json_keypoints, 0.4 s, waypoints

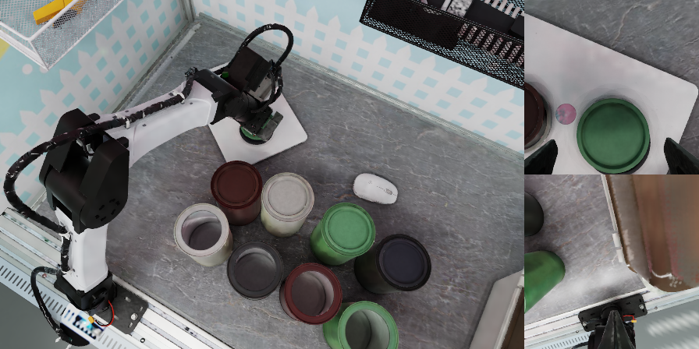R 147 -353 207, 20 -7 -98, -32 -95 1, 0. L 510 213 70, 48 -8 -88, -18 -98 -1, 99. Camera 135 5 762, 33 17 -93, 48 -88 2
{"right": {"points": [123.5, -343.8, 324.3, 150.2, -343.2, 206.9, 143.8, -362.2, 207.1]}, "left": {"points": [453.2, 222.2, 175.0, 499.7, 154.2, 69.5, 520.8, 271.0, 70.3]}}

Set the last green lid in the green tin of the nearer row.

{"right": {"points": [126.4, -344.8, 339.9, 168.1, -346.9, 227.0, 162.3, -366.0, 226.9]}, "left": {"points": [453.1, 222.2, 174.8, 499.6, 153.7, 69.3, 520.9, 271.5, 70.1]}}
